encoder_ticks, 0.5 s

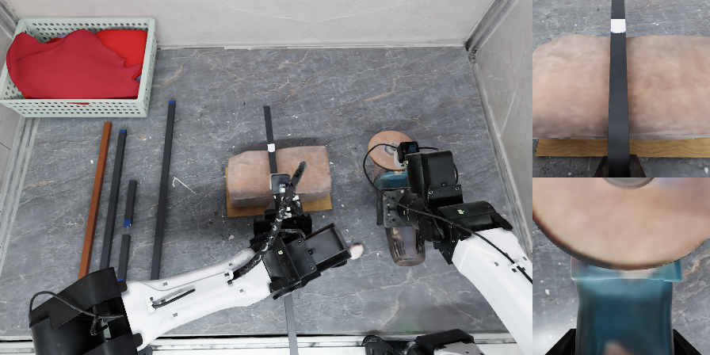R joints 9 73 43 -34 6 4, 292 -279 89, 43 -4 -90, 3 -100 6, 64. L joints -66 114 76 -32 -49 -62, 284 -41 92, 78 7 -62, 8 -100 -1, 14. Camera 71 -14 781, 37 -1 -93, -2 -100 0
2147,2882,2537,1656,2118,2098,64,1292,3347,2915,1685,1490,1341,14

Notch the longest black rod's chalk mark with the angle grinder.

2150,2860,2567,1715,2135,2099,24,1292,3347,2916,1684,1490,1342,0
